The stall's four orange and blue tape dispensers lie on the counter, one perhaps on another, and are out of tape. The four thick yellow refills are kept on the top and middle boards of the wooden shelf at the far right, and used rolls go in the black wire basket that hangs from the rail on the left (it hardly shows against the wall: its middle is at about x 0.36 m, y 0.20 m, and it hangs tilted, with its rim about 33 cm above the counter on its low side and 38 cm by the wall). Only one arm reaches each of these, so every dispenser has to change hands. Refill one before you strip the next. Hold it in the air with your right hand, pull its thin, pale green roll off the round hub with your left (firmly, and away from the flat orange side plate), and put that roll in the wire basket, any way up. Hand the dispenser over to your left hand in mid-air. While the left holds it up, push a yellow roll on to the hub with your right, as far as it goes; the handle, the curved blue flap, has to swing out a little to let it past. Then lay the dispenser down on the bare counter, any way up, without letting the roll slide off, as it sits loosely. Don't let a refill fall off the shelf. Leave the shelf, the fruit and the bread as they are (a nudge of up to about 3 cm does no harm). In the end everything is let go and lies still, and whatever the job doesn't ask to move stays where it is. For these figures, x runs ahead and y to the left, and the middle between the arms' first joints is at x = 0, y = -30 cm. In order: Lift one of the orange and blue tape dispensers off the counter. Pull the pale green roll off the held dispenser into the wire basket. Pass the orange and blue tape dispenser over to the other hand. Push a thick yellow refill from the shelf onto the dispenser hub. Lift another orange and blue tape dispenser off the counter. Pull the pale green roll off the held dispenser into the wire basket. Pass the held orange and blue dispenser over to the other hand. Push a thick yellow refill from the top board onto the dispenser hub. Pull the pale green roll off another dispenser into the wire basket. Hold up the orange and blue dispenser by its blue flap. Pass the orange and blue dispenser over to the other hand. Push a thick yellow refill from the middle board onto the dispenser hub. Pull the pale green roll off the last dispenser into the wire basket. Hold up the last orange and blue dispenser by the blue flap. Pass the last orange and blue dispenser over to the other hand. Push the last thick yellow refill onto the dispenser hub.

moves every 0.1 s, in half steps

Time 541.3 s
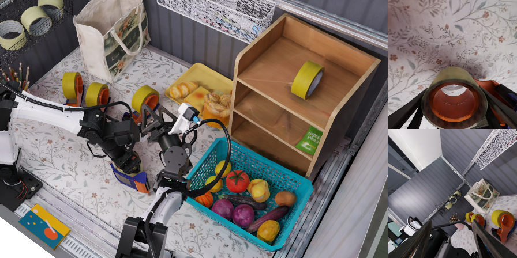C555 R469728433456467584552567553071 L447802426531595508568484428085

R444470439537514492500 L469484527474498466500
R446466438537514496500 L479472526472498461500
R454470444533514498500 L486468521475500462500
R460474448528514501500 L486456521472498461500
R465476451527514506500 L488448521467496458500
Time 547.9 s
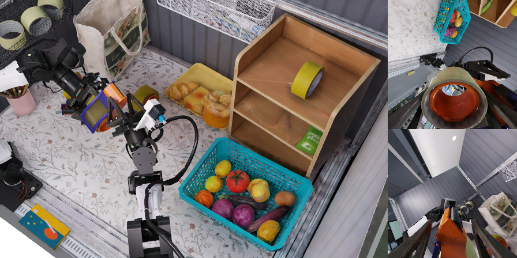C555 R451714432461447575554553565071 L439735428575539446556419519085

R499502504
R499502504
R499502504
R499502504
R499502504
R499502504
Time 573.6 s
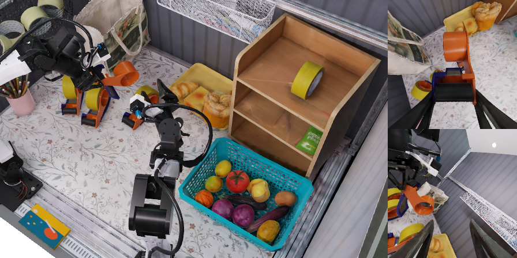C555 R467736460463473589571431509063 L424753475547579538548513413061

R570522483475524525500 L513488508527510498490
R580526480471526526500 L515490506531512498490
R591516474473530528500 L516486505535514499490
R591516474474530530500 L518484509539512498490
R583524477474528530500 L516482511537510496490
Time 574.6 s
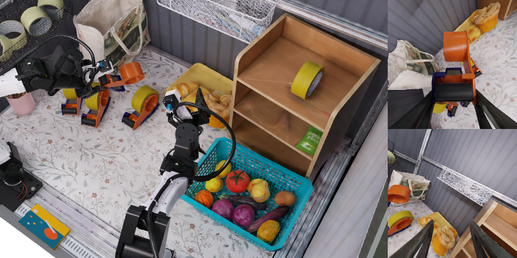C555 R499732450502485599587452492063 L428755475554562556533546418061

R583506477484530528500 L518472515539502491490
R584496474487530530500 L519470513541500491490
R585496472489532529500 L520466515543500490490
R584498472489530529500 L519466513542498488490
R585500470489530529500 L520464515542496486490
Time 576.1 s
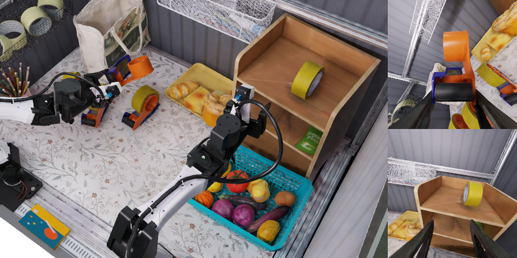C555 R548720432553501585584484448063 L435758478559516579533584458061

R565512487499516523500 L522494503527498491490
R572514487499516523500 L526496502531502492490
R586510486500520525500 L527510499532504496490
R563516492499514522500 L522508497524502496490
R545520508499508517500 L520506496520506498490
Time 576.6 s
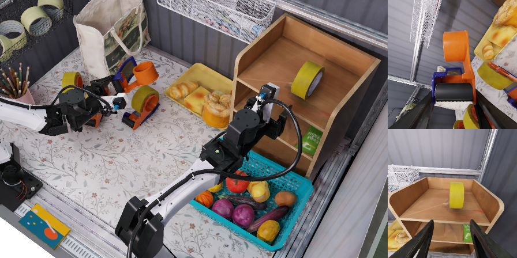C555 R561718429561505579579493439063 L438764479559507580529591471061

R536524520498504513500 L520502496520508498490
R542524524497504511500 L518516498518510503490
R539524523497506511500 L520526498515510506490
R530522513499506509500 L518514496511510501490
R519516506499504509500 L518506498510508499490
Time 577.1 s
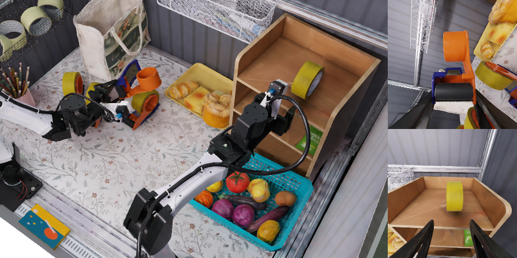C555 R566719433562507578579495438063 L440768479562504578522595478061

R514514504500504506500 L516504499508508497490
R511512503500504506500 L515508499506508500490
R512516504498504507500 L513514500506508500490
R512516504497502505500 L513516500506506500490
R509516503 L513516500506506500490
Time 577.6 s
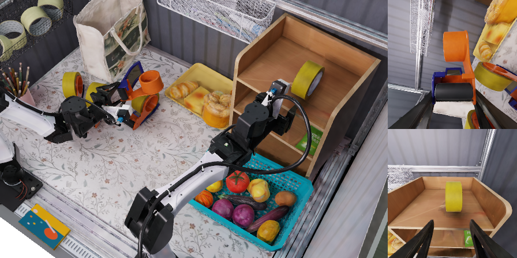C555 R567720433562508578578496438063 L441771478564503576518596481061

R507514502 L511510501504506499490
R504506499 L509500501503506497490
L507496502501504496490
L507498502500502494490
L507498502500502494490
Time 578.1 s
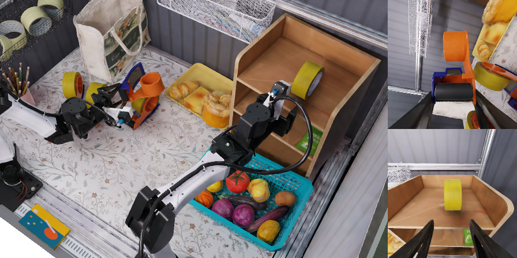C555 R567721433563510577578497437063 L442772478566502575517597482061

L507498502500502494490
L505500503
L503498501
hold
hold
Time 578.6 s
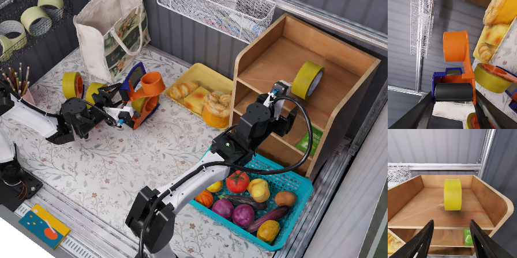C555 R567721433563510577578497437063 L442772479566501575518597483061

hold
hold
hold
hold
R516500518
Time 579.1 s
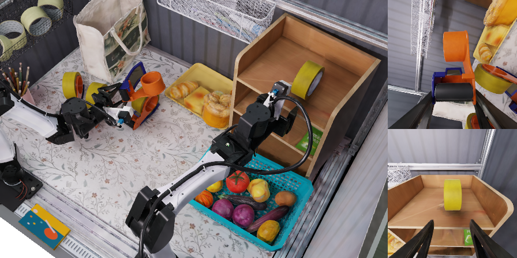C555 R568721433563510577578497437063 L442772478566501575519596482061

R532500532502496499500
R536502539
R529506537
R517496532
R509486528503494497500
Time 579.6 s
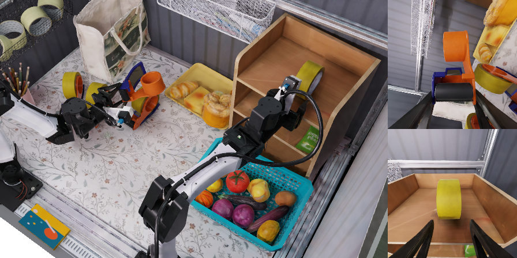C555 R575723439563512577578497437063 L442772478566501575519596482061

R504484526503494497500
R498490520503494497500
R498498520
R500500519
R503498522
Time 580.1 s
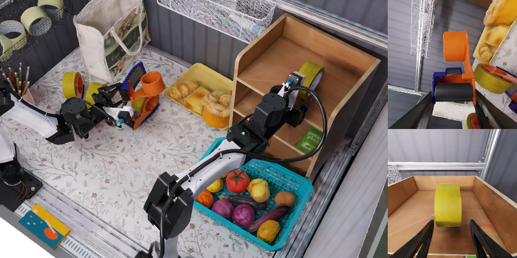C555 R577722442562511577578497437063 L442772478566501575519596482061

R501496521
R496494514
R492494509
R490492508
R490492508
R490492508
R490492508
R490492508
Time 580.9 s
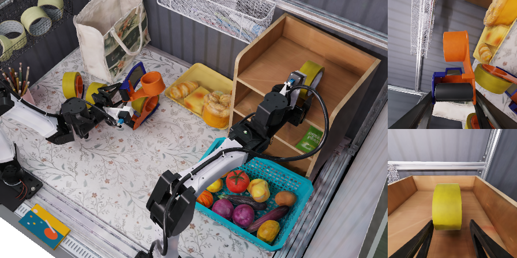C555 R578723443562511578578497438063 L442772478566501575519596482061

R492492507
R492492507
R493494504
R496496501
hold
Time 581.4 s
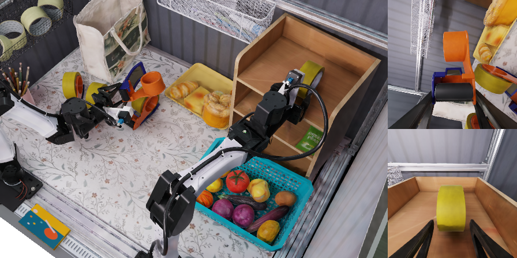C555 R577722444561509579579497439063 L442772478566501575519596482061

hold
hold
hold
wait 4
R499502498499502503460
R499500498498502501460
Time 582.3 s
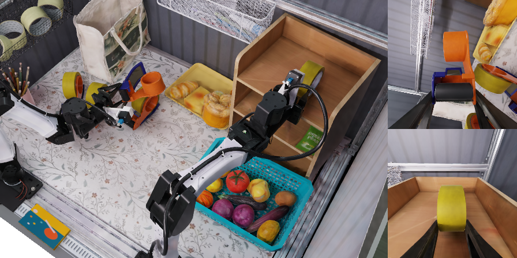C555 R577722444561509579579497439045 L442772478566501575519596482061

R499500498500502500460
R499500498498502501460
R499500498498502501460
R499500498499502503460
R499500498498502501460
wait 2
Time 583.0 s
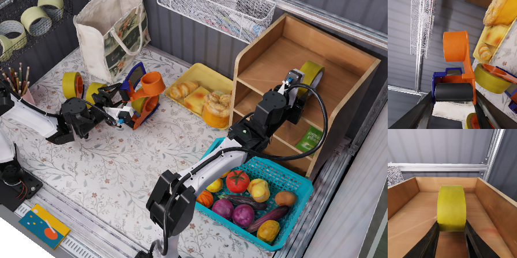C555 R577722444561509579579497439042 L442772478566501575519596482061

hold
hold
hold
R497492491
R494486481
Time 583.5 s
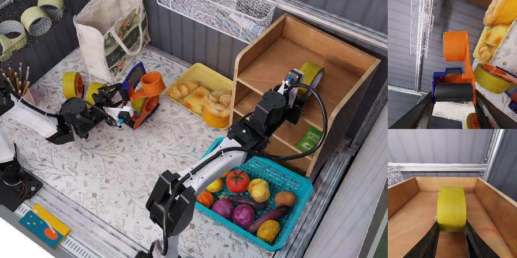C555 R577722444561510578579497439042 L442772478566501575519596482061

R476484459
R460482442
R443482430
R440482427
R443480430507500496490
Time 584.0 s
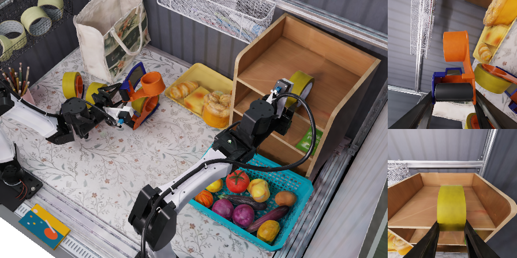C555 R567721432562514577578497438042 L442772478566501575519596482061

R435482450509496501490
R426482468511492507490
R419484478515490512490
R413484499516488518490
R410486515518486522490
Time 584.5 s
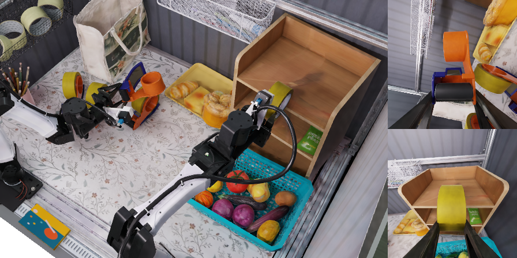C555 R553723425558518579580503440042 L442772478566501575519596482061

R415486524518486523490
R423492530516488529490
R427496533514490531490
R432492535514492529490
R431482540516492529490
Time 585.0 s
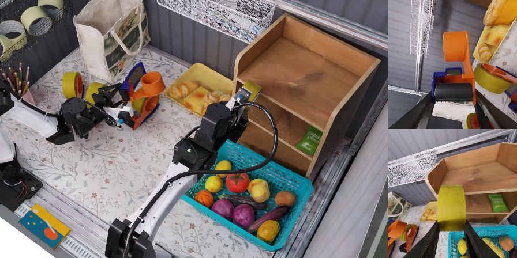C555 R532728432544530585583522449042 L442772478566501575519596482061

R434470543518494528490
R437460546520494527490
R440462554518494528490
R442474561514494531490
R443486563513494532490
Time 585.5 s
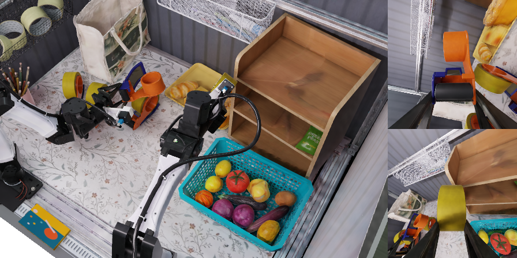C555 R516728440532536588581539455042 L442772478566501575519596482061

R442490566511496532490
R440486566511496532490
R440480568513496532490
R440478568513496534490
R441482570513496534490
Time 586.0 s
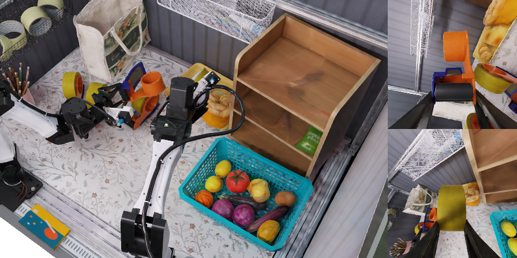C555 R501732450519544588573553458042 L442772478566501575519596482061

R442482572513496534490
R438486575511496534490
R437486578511496534490
R437484578512494536490
R438486580510494537490
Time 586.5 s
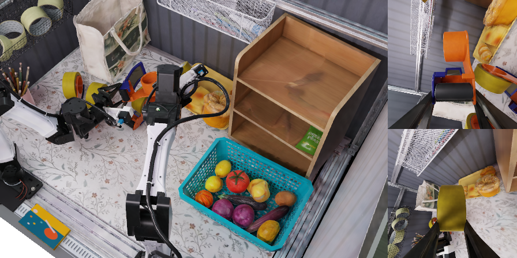C555 R488735461507549587563566458042 L442772478566501575519596482061

R435486583511492539490
R433488583511492539490
R430492582509492539490
R428492583507490540490
R432488581509492539490
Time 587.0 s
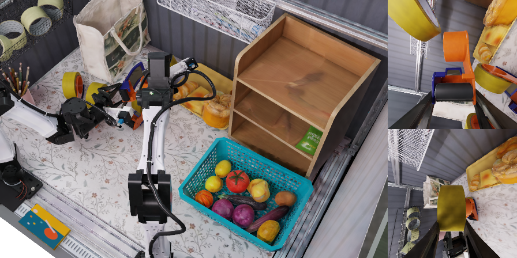C555 R476739474495552585549576457042 L442772478566501575519596482061

R437490576508492537490
R444490565509492533490
R453488556508492529490
R459486549508494525490
R464482545511494520490
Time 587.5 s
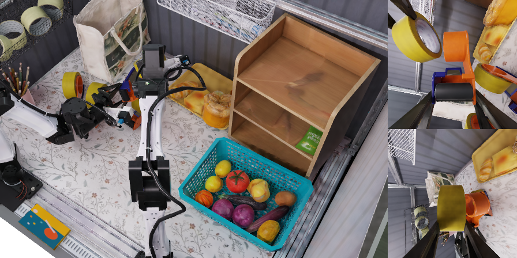C555 R467741482485553583537581455042 L442772478566501575519596482061

R472480537511494515490
R479486532513494513490
R484490528512494511490
R485494530512494511490
R485500532511494509490
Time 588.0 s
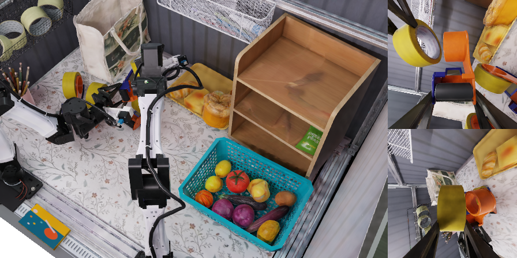C555 R465742483482553583533583454042 L442772478566501575519596482061

R484504535511494509490
R485506537511496509490
R486504534513496506490
R488498533515496506490
R487492532515494506490
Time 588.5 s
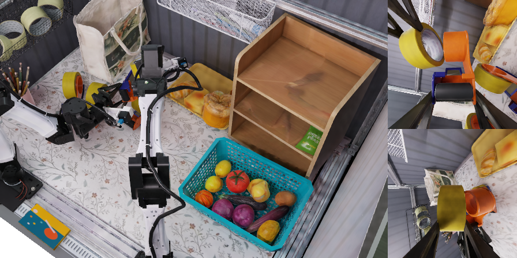C555 R465745483481554582531582452042 L442772478566501575519596482061

R489486531516494505490
R489486531516494505490
R490486528514496504490
R493488523511498503490
R497486516511498501490
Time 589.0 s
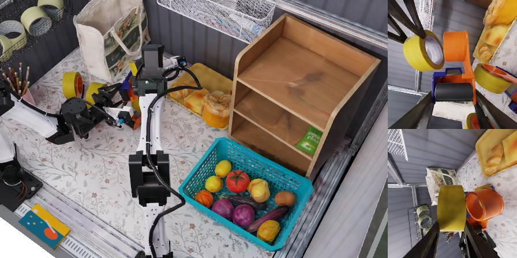C555 R463745486479551583530584456042 L442772478566501575519596482061

R499482509509500501490
R499482504508500499490
R500488500
R501494497
R501498496
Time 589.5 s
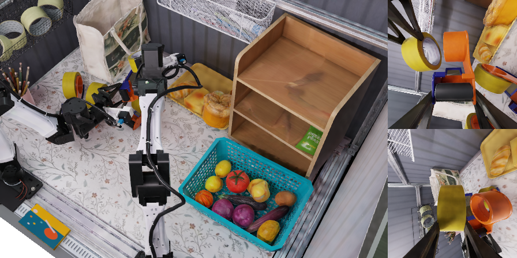C555 R463743488478548585530586459042 L442772478566501575519596482061

R501498496
R501496496
R501494496
R503494495
R503494495
R501494496
R501494496
R501494496
R506502494
R512510492
R512514492504498499490
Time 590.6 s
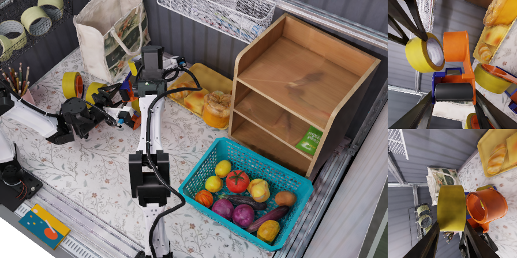C555 R463747487478550584530585457042 L442772478566501575519596482061

R511506496508496497490
R512500498510498499490
R513496500513498500490
R513490502511498501490
R513488502511498501490
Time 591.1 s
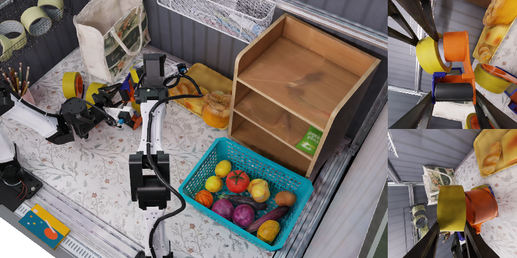C555 R463752485478550583532585457042 L442772478566501575519597482061

R511490503509498501490
R511496501508500499490
R512494498506500500490
R513494494506500500490
R514494491
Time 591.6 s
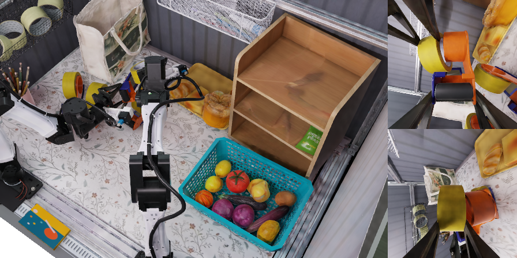C555 R464753485478549585532586459042 L442772478567501574518597482061

R513496489
R512494492
R509494495
R508494497
R506494500
R506494500
R506494498
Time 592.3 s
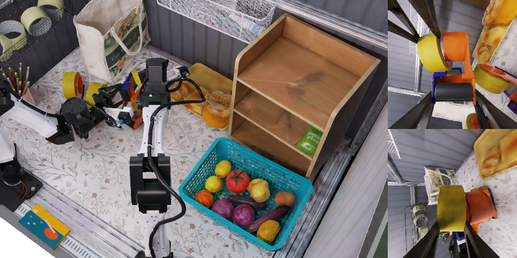C555 R465753484478548585532586460042 L443772478567501574518597482061

R506494498
R504494499
R503496501
R503496501
R503496501
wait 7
R503498495498502501490
R504498488496502499490
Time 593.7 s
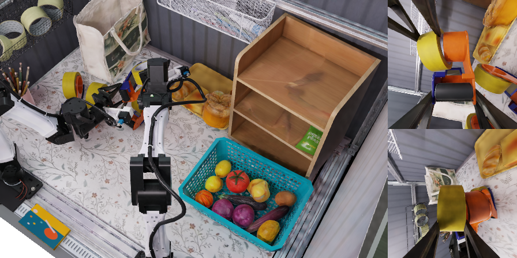C555 R465752483477547585532586461042 L442772478567501575519597482061

R504502486
R506506485
R506510487501500502490
R506514492505500503490 L502504499
R504512494512498504490 L500504500
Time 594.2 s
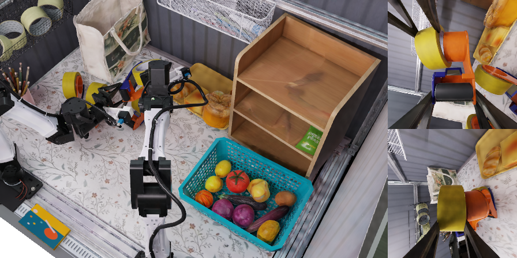C555 R466751481476544586531588463042 L443771478567500574520596482061

R503508497515498508490 L501504502
R503508497517496507490 L499504503
R501506497518496509490 L499504503
R499504498518496509490 L499504503
R499500498518496511490 L499504503
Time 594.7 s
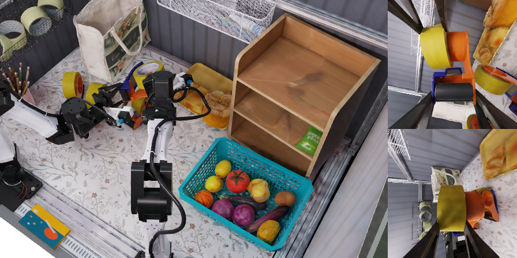C555 R467754480474536590529591472042 L443771478567500574520596482061

R499500498518496511490 L499504503
R499500498516496511490 L499504503
R499498498516498510490
R497496499514498510490
R498498501511498509490
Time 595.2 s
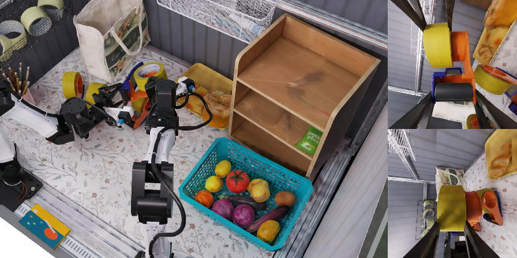C555 R468756479471527592526594480042 L443771478567500574519596482061

R498500501511498509490
R498504501509498508490
R500508500504498507490
R500512500
R502520499
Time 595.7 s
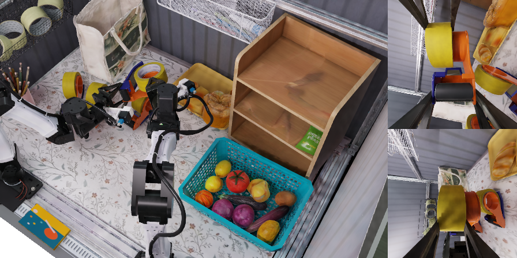C555 R468756479470522593525596485042 L443771478567500574519596482061

R502528499
R504534499
R503532501
R503534501
R503538501495500504490
